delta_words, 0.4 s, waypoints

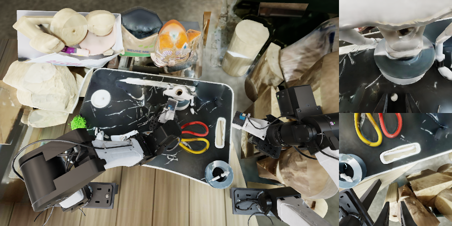R 241 581 114, -23 97 12, 45 0 89, 18. L -14 699 236, 25 56 79, 93 8 -35, 28. Camera 712, -2 95 32, 100 3 0

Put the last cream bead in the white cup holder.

R right 0 tipaway 0 open 1 L left 1 down 5 away 4 cw 1 open 1
